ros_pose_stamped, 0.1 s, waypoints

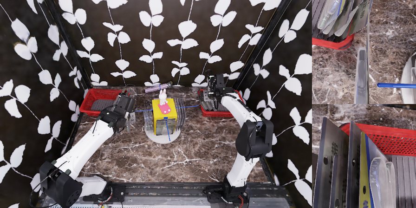R 506 -280 183, 66 -14 -74, 0 -98 19, 19. L 327 210 219, 66 9 -75, 14 -99 0, 3. Camera -129 55 874, 63 0 -78, 1 -100 1
right_pose: {position: {x: 0.5063, y: -0.2797, z: 0.1833}, orientation: {x: 0.933, y: 0.034, z: 0.348, w: 0.087}}
right_gripper: {position: 0.0187}
left_pose: {position: {x: 0.3270, y: 0.2105, z: 0.2194}, orientation: {x: -0.932, y: -0.065, z: -0.355, w: 0.023}}
left_gripper: {position: 0.0025}

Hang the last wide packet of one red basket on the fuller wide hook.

right_pose: {position: {x: 0.5063, y: -0.2797, z: 0.1773}, orientation: {x: 0.930, y: 0.033, z: 0.357, w: 0.087}}
right_gripper: {position: 0.0195}
left_pose: {position: {x: 0.3270, y: 0.2045, z: 0.2154}, orientation: {x: -0.935, y: -0.057, z: -0.350, w: 0.024}}
left_gripper: {position: 0.0000}
